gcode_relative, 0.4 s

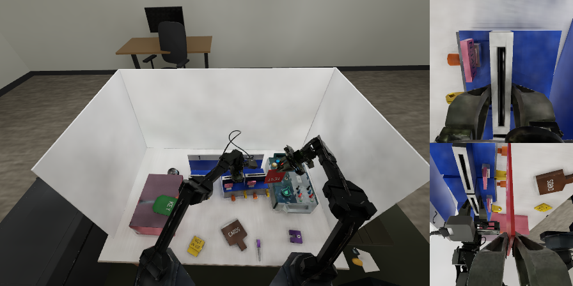R 400 -233 277, -10 63 -77, -99 -16 0, 3. L 458 -34 110, 0 0 -100, 99 15 0, 22. Camera -123 36 1010, 69 4 -72, 3 -100 -3

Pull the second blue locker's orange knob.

T1 G91 G1 X0.0 Y0.0 Z0.0 A0.0 B0.0 C0.0 S0.0
T2 G91 G1 X1.6 Y16.1 Z-0.2 A-0.3 B-0.1 C-2.6 S0.0
